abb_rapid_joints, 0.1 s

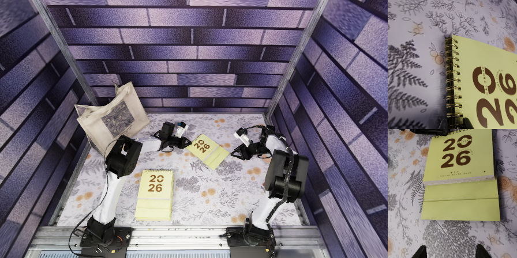R joints -15 104 71 -53 -48 -55, 358 -276 113, 26 69 -67, 71 -61 -35, 45. L joints -26 138 91 4 35 -12, 483 -38 18, 30 -77 -56, -61 -60 51, 15. Camera -124 -55 882, 64 -1 -77, 0 -100 1
T_ROB_R: MoveAbsJ [-15.4,103.6,70.8,-53.3,-48.1,-55.0], vmax, fine, tool0;
T_ROB_R: g_MoveTo 44.7;
T_ROB_L: MoveAbsJ [-26.3,138.2,91.2,4.3,34.7,-12.0], vmax, fine, tool0;
T_ROB_L: g_MoveTo 15.4;

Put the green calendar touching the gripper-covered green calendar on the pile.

T_ROB_R: g_MoveTo 44.1;
T_ROB_L: MoveAbsJ [-26.4,134.2,92.7,-2.6,34.3,-11.8], vmax, fine, tool0;
T_ROB_L: g_MoveTo 0.0;
